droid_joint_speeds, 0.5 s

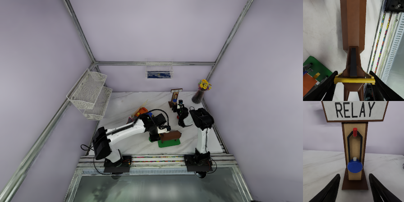R joints 13 122 43 74 5 1, 496 -206 96, 99 14 -10, 14 -99 -1, 63. L joints -60 89 76 -63 4 21, 148 15 160, 5 -25 -97, -99 -13 -2, 71. Camera -125 63 892, 63 -2 -77, -1 -100 1

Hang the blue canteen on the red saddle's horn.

[0.00, 0.00, 0.00, 0.00, 0.00, 0.00, 0.34, 0.00, 0.00, 0.01, -0.01, 0.00, 0.00, 0.25]
